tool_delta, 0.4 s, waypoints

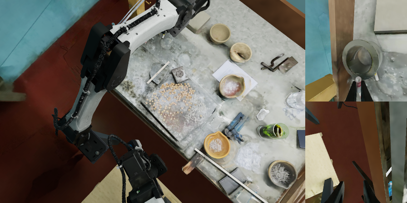R 15 747 -48, 17 92 34, 77 -34 53, 30. L 61 655 467, -15 83 54, 68 48 -56, 7. Camera 740, 2 97 22, 100 -2 0

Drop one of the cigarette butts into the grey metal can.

R500500500500500500501 L525485504514508497495
